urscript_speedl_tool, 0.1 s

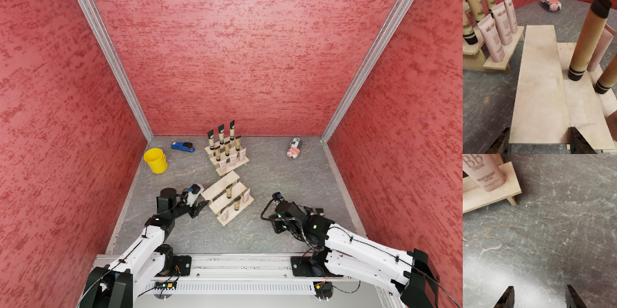R 198 801 296, -27 82 51, 92 6 39, 45. L -115 776 372, 68 42 59, 65 0 -76, 51. Camera 894, 1 78 63, 100 -1 0

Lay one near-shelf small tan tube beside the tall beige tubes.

speedl(in_tool([0.023, -0.136, 0.044, 0.11, 0.59, -0.23]), a=5) # right
rq_move(130) # right
speedl(in_tool([0.000, 0.000, 0.000, 0.00, 0.00, 0.00]), a=5) # left
rq_move(138) # left
